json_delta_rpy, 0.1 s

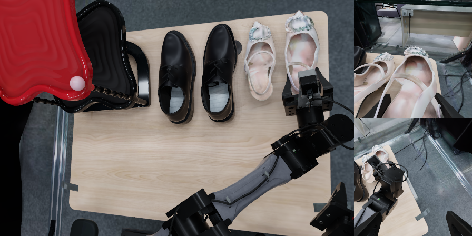R 219 -317 329, 62 -22 -76, -44 -89 -10, 91. L 477 -234 87, 96 12 -26, 13 -99 1, 60. Camera 300 -199 867, 9 34 -94, 3 -94 -34

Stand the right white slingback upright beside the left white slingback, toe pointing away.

{"right": {"grip": 1.00}, "left": {"position": {"x": 0.0, "y": 0.7, "z": -2.9}, "rotation": {"roll": 0.4, "pitch": 0.1, "yaw": -0.1}, "grip": 0.22}}
